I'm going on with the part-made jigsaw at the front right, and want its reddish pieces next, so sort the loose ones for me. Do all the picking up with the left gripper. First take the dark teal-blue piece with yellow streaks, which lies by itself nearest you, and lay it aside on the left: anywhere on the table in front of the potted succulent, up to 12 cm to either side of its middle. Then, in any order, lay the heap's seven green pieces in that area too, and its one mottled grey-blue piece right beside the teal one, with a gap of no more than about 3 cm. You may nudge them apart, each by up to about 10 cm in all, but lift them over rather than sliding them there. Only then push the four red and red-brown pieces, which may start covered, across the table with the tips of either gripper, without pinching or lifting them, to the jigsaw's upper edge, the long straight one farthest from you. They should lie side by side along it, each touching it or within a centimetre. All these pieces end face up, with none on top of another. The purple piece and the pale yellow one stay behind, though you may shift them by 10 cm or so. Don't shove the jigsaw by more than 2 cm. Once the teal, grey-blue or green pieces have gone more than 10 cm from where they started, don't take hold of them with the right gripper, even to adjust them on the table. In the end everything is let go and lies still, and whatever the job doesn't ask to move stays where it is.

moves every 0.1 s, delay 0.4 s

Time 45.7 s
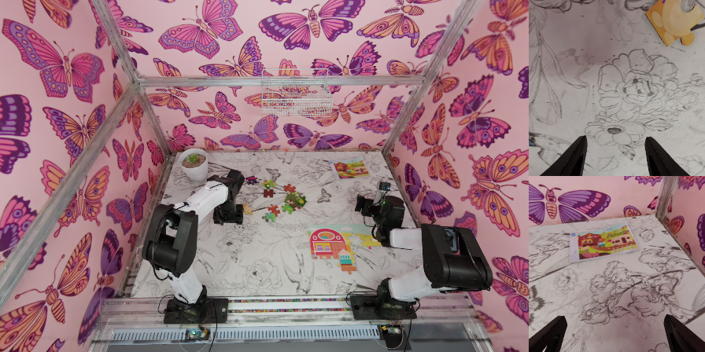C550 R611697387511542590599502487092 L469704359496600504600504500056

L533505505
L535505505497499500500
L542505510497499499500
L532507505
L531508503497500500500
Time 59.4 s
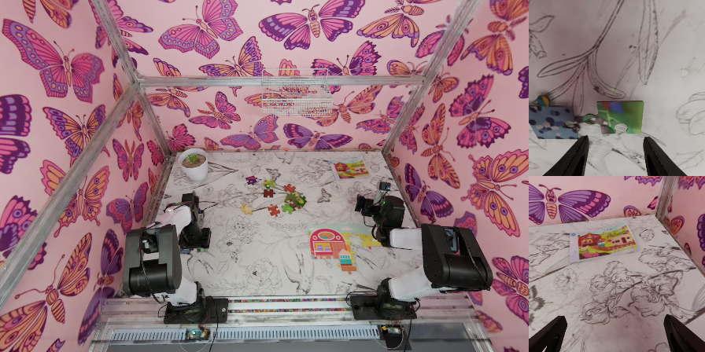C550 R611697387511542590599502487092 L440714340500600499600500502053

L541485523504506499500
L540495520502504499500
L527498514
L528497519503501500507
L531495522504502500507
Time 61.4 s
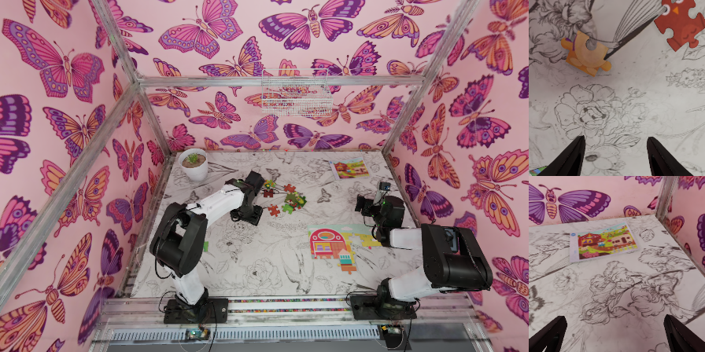C550 R611697387511542590599502487092 L487704364503598519594504466059

L535498518503505499500
L543497523504507499500
L533499515503506500500
L533499513502507500500
L534499515502507501500
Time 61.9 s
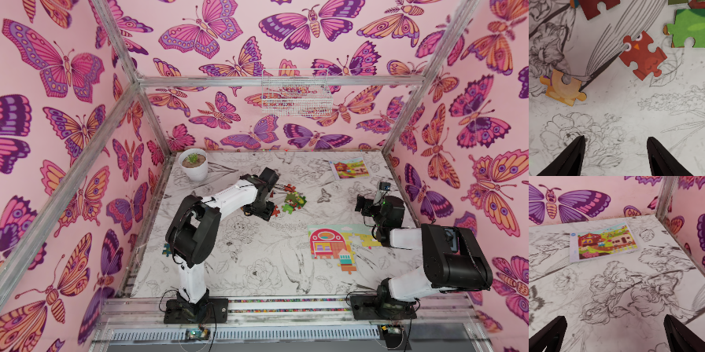C550 R611697387511542590599502487092 L499704371505598522591504459059

L542499521504509500500
L532501514503507500500
L532501511502508501500
L534500513502508501500
L543499520503509500500
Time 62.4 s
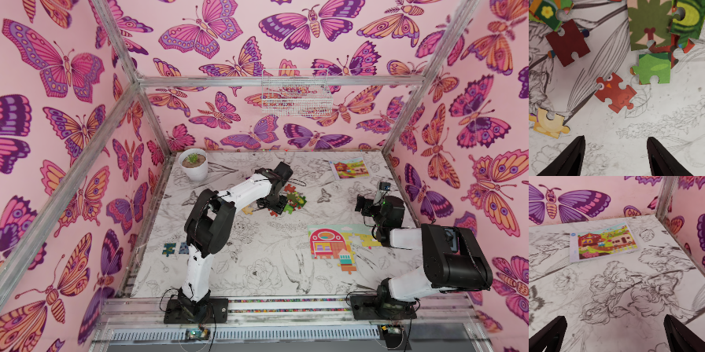C550 R611697387511542590599502487092 L512703379508597524588505452059

L531502511502507501500
L531505509501508501500
L530506509501508502500
L534505514502508501500
L529512509501507501500
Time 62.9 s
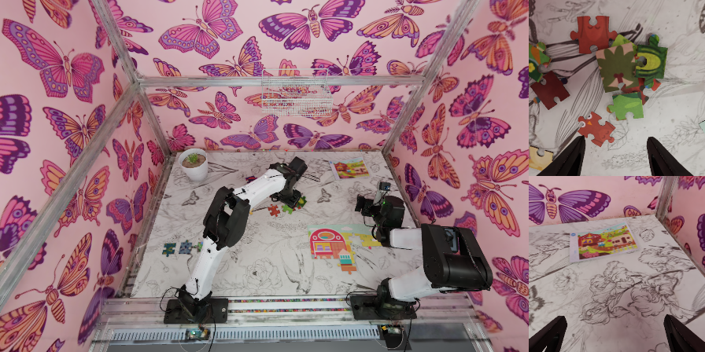C550 R611697387511542590599502487092 L525703385511596527584506445059

L520517503500506502500
L515518501500504502500
L514516502500504501500
L513511503501503500500
L512509502
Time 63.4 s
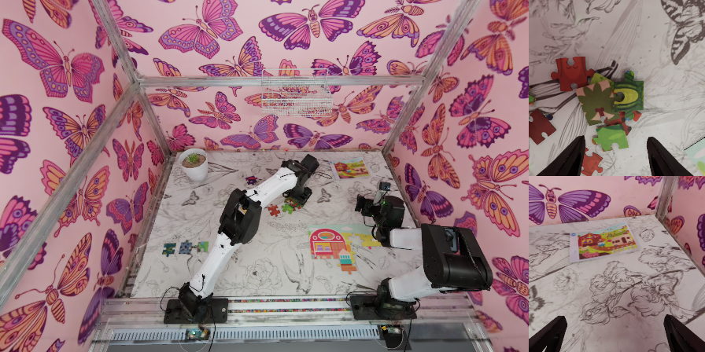C550 R611697387511542590599502487092 L537705391513595528578507438059

L510509501
L510510501
L511512501
L511514501
L510515500
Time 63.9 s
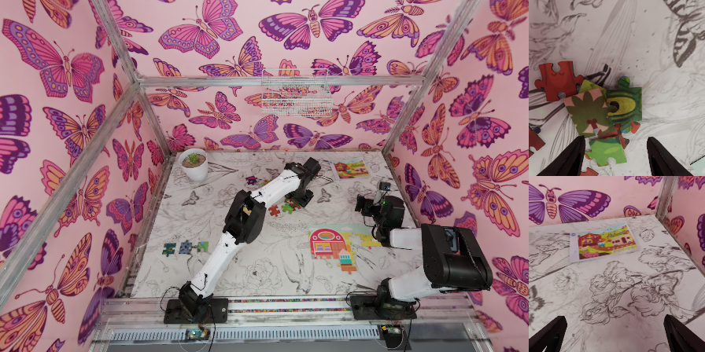C550 R611697387511542590599502487092 L539710392512596527576508436059

L509515499
L508513499
L508511499
L508510499
L508510499
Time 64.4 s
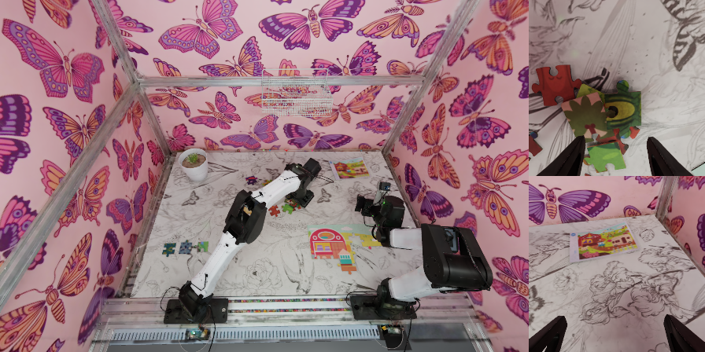C550 R611697387511542590599502487092 L540711392513595527576508436059

L507510499
L508509499
L508508499
L508509499
L508508499
L508508499
